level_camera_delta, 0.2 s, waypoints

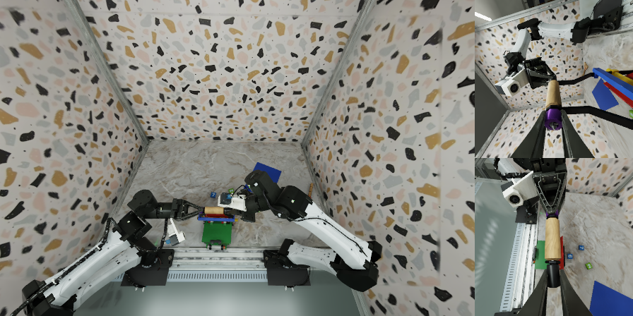R -5 587 244, -72 69 8, 0 -11 99, 18. L -115 591 244, 100 2 3, -2 98 21, 23. Camera 872, 3 76 64, 100 -4 0

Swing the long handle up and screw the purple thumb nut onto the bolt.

R503501501500502499482 L500499499500500500521
